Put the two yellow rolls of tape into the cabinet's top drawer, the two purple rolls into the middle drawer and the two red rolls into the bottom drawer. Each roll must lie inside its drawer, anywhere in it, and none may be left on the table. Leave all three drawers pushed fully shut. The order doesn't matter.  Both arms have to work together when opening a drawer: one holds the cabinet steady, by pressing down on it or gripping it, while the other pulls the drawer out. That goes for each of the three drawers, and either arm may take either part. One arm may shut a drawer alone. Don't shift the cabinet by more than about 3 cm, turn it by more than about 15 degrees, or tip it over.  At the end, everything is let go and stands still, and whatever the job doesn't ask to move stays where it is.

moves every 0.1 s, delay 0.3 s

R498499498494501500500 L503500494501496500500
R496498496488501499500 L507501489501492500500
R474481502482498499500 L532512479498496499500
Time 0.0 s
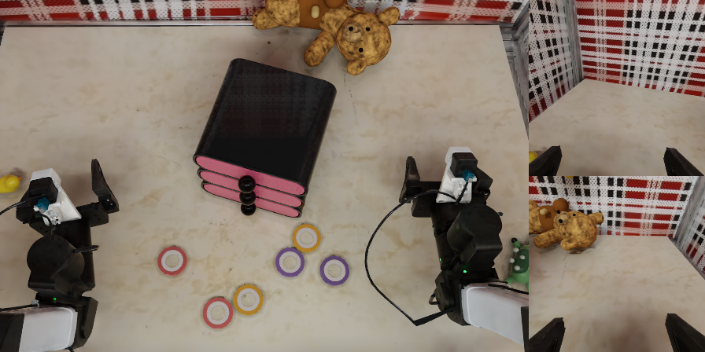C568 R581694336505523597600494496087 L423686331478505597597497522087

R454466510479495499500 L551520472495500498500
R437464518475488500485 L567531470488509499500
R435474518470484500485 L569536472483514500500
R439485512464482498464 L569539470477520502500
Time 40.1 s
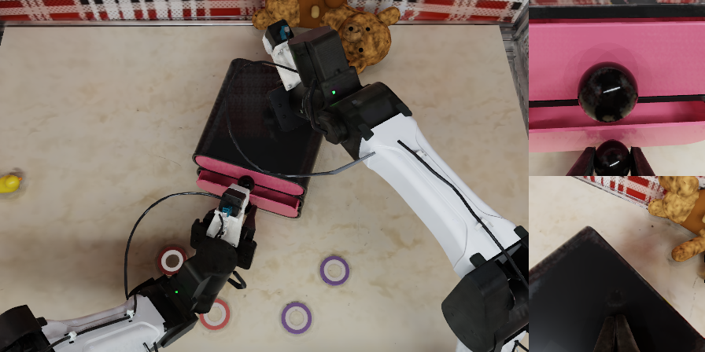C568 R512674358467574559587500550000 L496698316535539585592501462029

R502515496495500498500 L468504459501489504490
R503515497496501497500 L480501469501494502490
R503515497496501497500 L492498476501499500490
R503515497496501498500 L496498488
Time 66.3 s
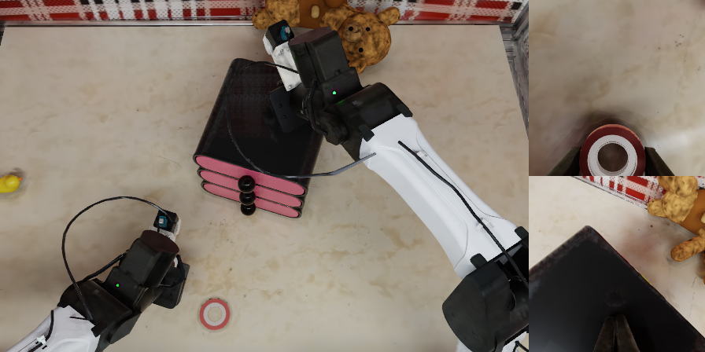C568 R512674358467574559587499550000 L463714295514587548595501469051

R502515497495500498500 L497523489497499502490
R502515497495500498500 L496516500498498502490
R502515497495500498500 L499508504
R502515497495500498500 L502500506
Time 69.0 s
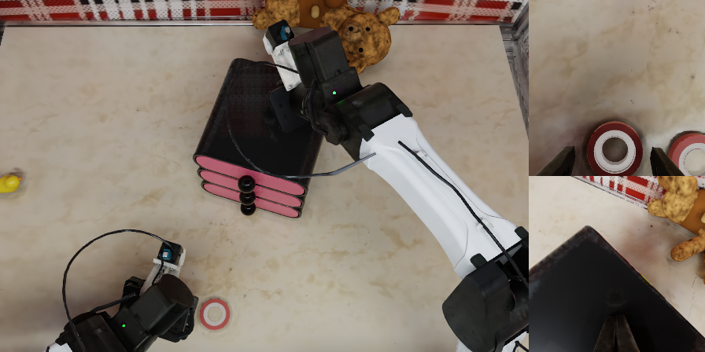C568 R512674358467574559587499550000 L466714286516585550595501469063

R502515497495500498500 L545462551541504482500
R502515497495500498500 L541464541536504483500
R502515497495500498500 L541461538535504483500
R502515497495500498500 L542465535535503482500
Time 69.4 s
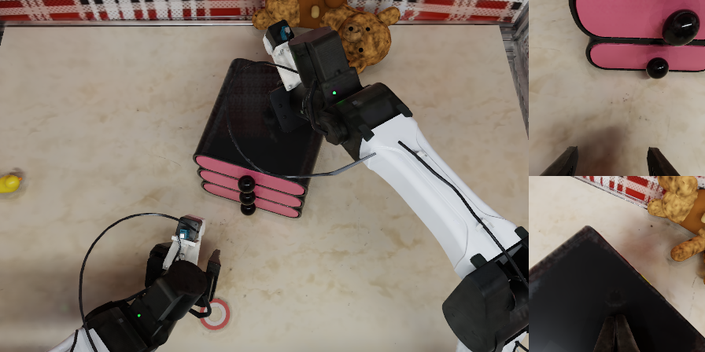C568 R512674358467574559587499550000 L480707305526558577595500468057

R502515497495500498500 L542471531534502481500
R502515497495500498500 L538493525523504488500
R502515497495500498500 L534505522513506494500
R502515497495500498500 L522501519507504497500
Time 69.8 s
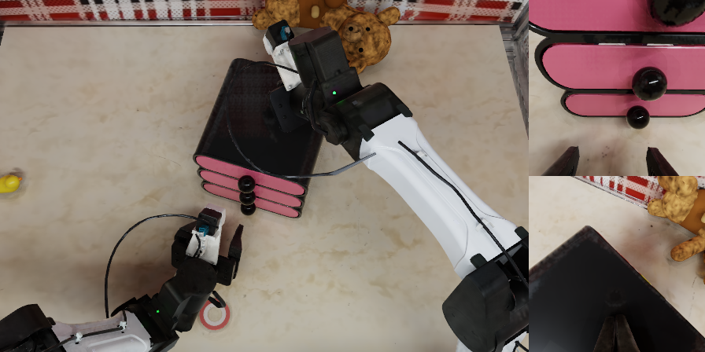C568 R512674358467574559587499550000 L490709315532536588594501466057

R502515497495500498500 L512501516503503499500
R502515497495500498500 L506498510
R502515497495500498500 L504499506
R502515497495500498500 L505501501501503501500
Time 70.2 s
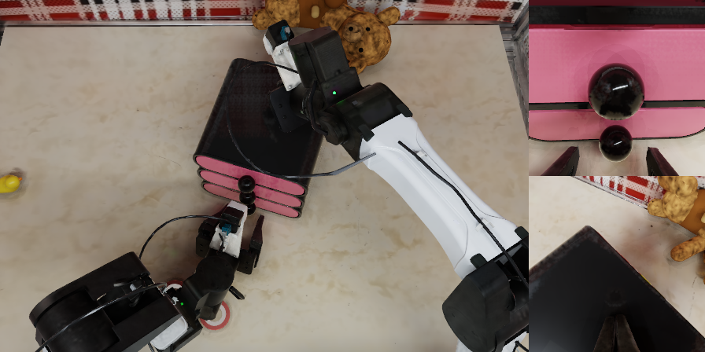C568 R512674358467574559587499550000 L497713320535528590593501464057

R502515497495500498500 L505501499500503501500
R502515497495500498500 L505501499500503501500
R502515497495500498500 L505501499500504500500
R502515497495500498500 L505501499500503501500
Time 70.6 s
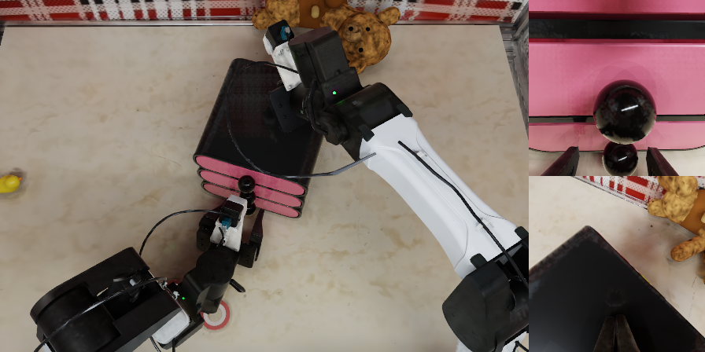C568 R512674358467574559587499550000 L497712322534527590594500465057

R502515497495500498500 L503501500
R502515497495500498500
R502515497495500498500
R502515497495500498500
R502515497495500498500
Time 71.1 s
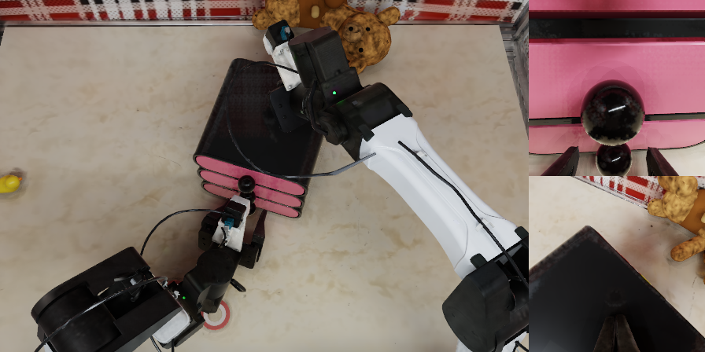C568 R512674358467574559587499550000 L498712322536527589593501462057

R502515497495500498500
R502515497495500498500
R502515497495500498500 L499500500500500500462
R502515497495500498500 L499501500500500500462
R502515497495500498500 L500500500500500500481
R502515497495500498500 L499500500500500500491
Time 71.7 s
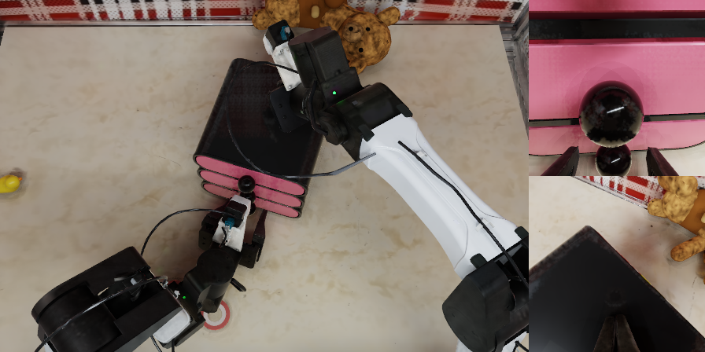C568 R512674358467574559587499550000 L498712322536527589593501462048

R502515497495500498500 L499500500500500500491
R502515497495500498500 L499501500500500500491
R502515497495500498500 L494502493498498501490
R502515497495500498500 L490504485497497501490
R502515497495500498500 L479507464492495504490
R502515497495500498500 L467511447488493507490
R502515497495500498500 L463512439486492509490
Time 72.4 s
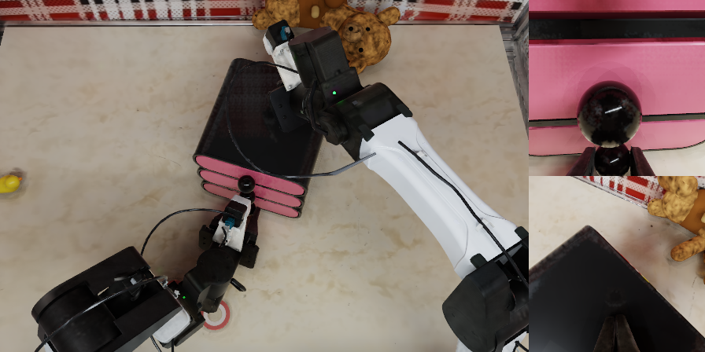C568 R512674358467574559587499550000 L498712322537527589592501462029

R502515497495500498500 L463513441487492510490
R502515497495500498500 L463513447488491510490
R502515497495500498500 L462514450489491511490
R502515497495500498500 L476507461492495506490
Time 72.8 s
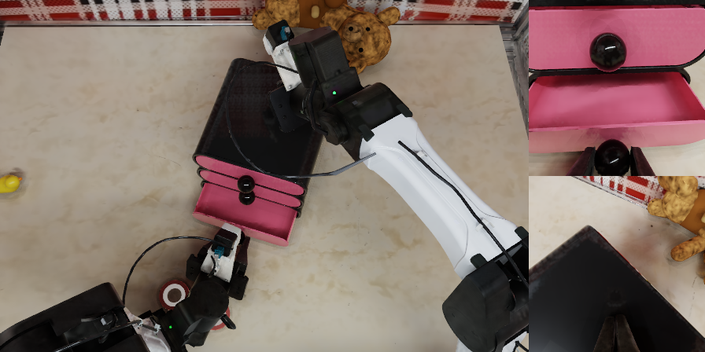C568 R512674358467574559587499550000 L493712306536536586592501461029

R502515497495500498500 L490499471495499501490
R502515497495500498500 L494499484
R502515497495500498500 L496499491
R502515497495500498500 L497499495
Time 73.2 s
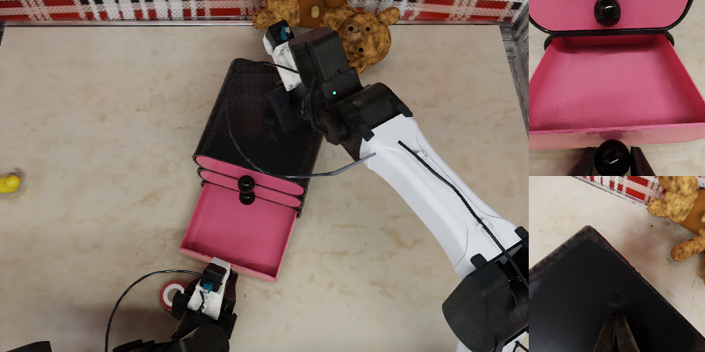C568 R512674358467574559587499550000 L488712290533545583593502462029

R502515497495500498500 L497498496
R502515497495500498500 L497498496
R502515497495500498500 L497499497
R502515497495500498500 L498499498
